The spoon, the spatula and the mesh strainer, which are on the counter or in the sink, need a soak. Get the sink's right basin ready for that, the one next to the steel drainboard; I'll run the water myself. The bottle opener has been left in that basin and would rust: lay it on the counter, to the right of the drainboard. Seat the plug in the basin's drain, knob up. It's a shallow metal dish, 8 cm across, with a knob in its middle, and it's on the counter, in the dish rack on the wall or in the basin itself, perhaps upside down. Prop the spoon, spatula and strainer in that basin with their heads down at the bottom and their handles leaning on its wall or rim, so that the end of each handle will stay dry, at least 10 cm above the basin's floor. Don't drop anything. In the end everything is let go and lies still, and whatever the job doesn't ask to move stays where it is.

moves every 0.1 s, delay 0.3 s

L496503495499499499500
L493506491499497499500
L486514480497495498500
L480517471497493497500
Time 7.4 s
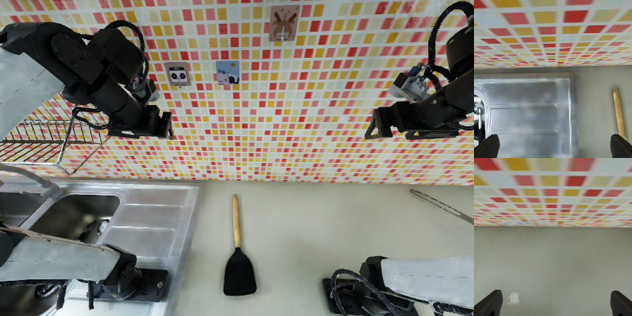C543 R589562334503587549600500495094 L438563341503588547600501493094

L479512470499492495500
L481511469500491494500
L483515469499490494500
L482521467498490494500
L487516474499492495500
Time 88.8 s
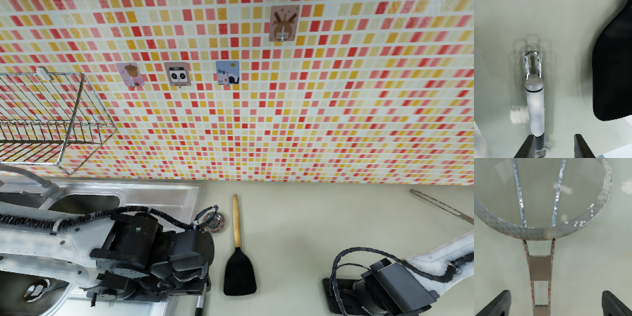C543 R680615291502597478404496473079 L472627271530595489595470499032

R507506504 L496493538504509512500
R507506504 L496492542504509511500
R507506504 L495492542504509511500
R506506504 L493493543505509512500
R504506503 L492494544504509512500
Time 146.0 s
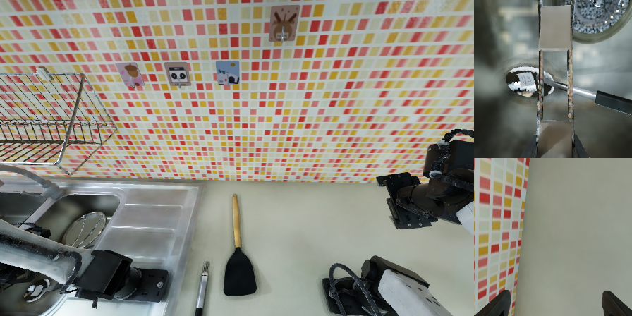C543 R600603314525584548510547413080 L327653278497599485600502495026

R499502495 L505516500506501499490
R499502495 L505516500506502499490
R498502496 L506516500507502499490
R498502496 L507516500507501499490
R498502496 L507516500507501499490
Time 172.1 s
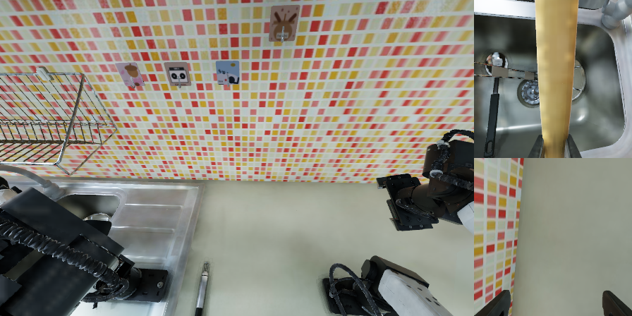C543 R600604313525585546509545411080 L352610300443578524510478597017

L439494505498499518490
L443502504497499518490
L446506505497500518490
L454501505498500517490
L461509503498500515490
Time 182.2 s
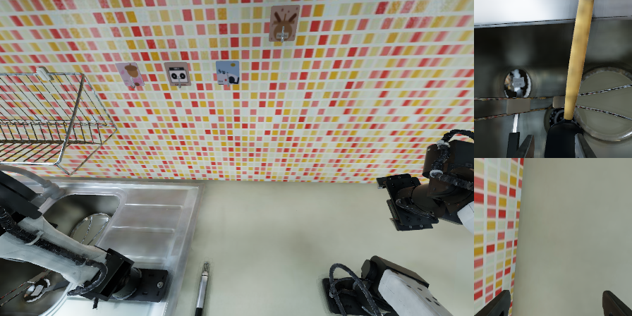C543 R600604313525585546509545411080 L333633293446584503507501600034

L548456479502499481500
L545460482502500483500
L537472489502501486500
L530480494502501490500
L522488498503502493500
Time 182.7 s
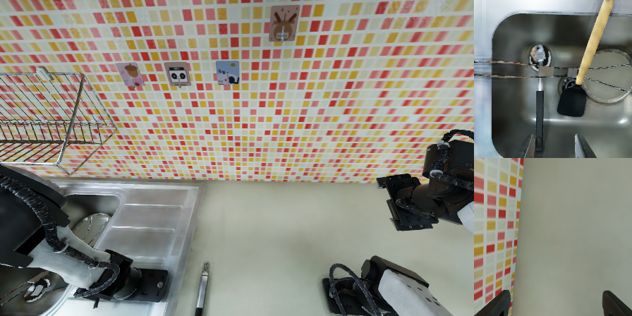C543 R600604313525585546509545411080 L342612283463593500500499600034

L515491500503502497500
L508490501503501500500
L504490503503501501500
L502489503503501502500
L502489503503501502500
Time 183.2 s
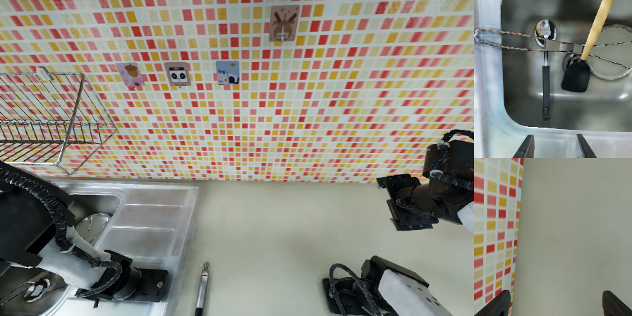C543 R600604313525585546509545411080 L350608280474597500499500600034

L501489503503501503500
L501490503503501503500
L501490503503501503500
L501490503503501503500
L501490503503501503500
L501490503503501503500
L501491503503501502500
L501494502
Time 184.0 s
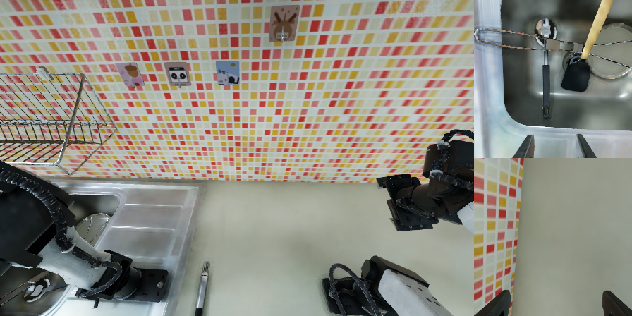C543 R600604313525585546509545411080 L350607280474597500499500600034

L500497501
hold
hold
hold
hold
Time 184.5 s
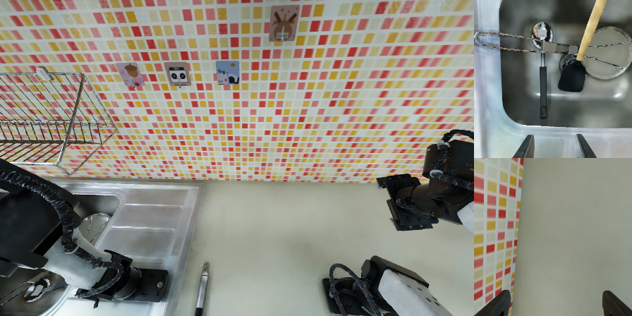C543 R600604313525585546509545411080 L350605281472596503500497600034

hold
hold
hold
hold
hold
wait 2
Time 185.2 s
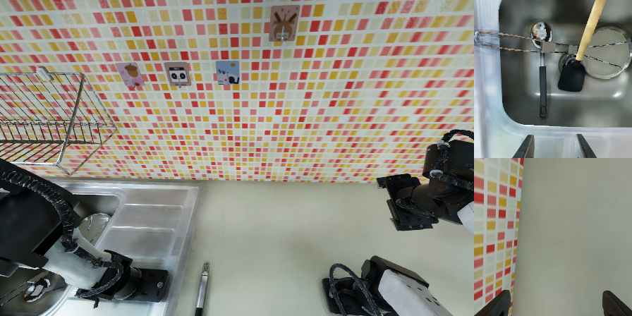C543 R600604313525585546509545411080 L350605281472596503500497600034

hold
hold
hold
hold
hold
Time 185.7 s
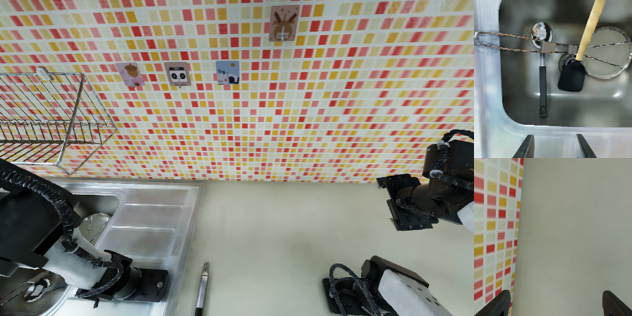C543 R600604313525585546509545411080 L350605281472596503500497600034

done
